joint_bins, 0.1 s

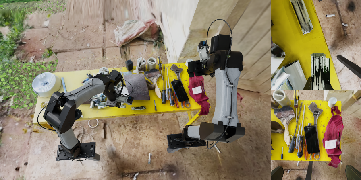R joints -12 78 98 -84 -5 -12, 275 -354 299, 44 0 -90, 2 -100 1, 92. L joints -40 105 75 -59 18 68, 225 56 68, -18 -25 -95, -94 32 10, 16. Camera -133 -22 948, 45 -3 -89, -9 -100 -2

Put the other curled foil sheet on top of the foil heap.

128 128 128 128 128 128 255 136 133 136 122 129 141 33
